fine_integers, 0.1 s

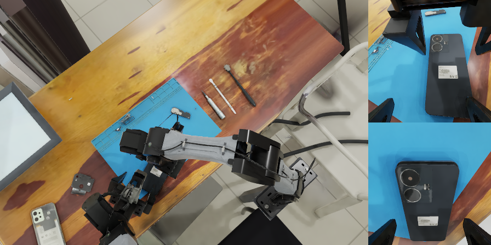R 311 18 52, -3 6 -100, -93 -36 0, 88. L 308 110 57, 38 -69 -61, -91 -41 -9, 92. Camera 152 61 1090, 20 -17 -97, -65 -76 0
31131,1757,5171,-25606,17607,834,8820,30804,10957,5722,20770,-14024,10893,9220

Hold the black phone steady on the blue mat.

31312,2019,5469,-25412,17640,1198,8886,29782,9879,4978,19822,-14303,10871,9220
